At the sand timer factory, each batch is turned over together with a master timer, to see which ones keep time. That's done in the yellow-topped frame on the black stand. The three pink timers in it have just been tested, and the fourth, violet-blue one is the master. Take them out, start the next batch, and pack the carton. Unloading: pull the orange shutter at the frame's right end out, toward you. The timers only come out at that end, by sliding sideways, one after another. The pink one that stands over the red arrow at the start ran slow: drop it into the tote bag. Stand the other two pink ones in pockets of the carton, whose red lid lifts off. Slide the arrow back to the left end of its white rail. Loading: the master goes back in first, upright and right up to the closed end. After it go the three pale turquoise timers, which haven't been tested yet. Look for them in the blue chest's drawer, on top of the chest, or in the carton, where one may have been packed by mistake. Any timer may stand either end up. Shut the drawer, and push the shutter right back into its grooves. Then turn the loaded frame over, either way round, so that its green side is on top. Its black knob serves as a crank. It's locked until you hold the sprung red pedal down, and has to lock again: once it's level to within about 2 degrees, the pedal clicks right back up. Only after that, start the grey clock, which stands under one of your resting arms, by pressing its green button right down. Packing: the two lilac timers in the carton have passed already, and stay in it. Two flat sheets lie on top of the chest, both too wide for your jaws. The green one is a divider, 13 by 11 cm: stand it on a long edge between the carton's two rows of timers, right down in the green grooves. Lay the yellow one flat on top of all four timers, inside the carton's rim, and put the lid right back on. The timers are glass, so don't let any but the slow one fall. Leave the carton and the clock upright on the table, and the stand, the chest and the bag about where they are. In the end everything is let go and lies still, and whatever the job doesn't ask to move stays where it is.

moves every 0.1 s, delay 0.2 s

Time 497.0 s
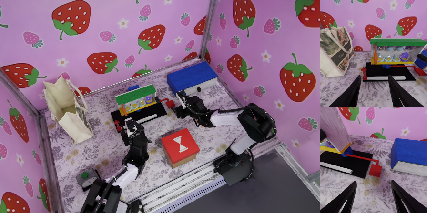C556 R522745418444547568578501563072 L461724376461515591592500540059

hold
hold
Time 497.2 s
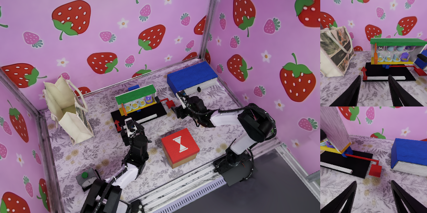C556 R522745418444547568578501563072 L461724376461515591592500540059

done
